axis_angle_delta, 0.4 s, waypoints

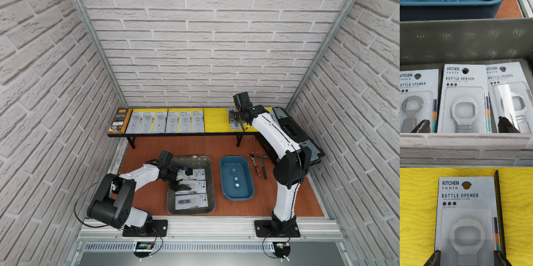R 505 -139 244, 66 2 -75, 4 -100 0, 50. L 202 111 67, -3 -76 -65, -100 3 2, 59. Camera -124 61 886, 63 -1 -78, 0 -100 1

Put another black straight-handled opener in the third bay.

right position: 0.1 -0.1 -1.5; rotation: -0.16 0.84 -0.53 0.7; gripper: 4.6
left position: -0.3 -0.4 -1.1; rotation: 0.88 0.47 0.04 0.1; gripper: 5.9
